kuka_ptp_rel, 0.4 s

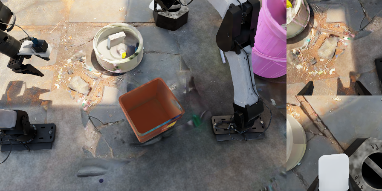R joints 26 135 133 -63 -12 -23, 484 -123 143, 28 37 -88, 79 -62 -1, 39. L joints -3 77 67 -83 30 97, 194 303 173, -9 -50 -86, -99 17 0, 62. Camera -200 -17 781, 40 -3 -92, -5 -100 1

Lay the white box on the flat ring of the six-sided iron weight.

R: PTP_REL {A1 -2.43, A2 -0.13, A3 -5.07, A4 5.26, A5 -0.36, A6 -0.01}
R: GRIP(0.0)
L: GRIP(61.9)
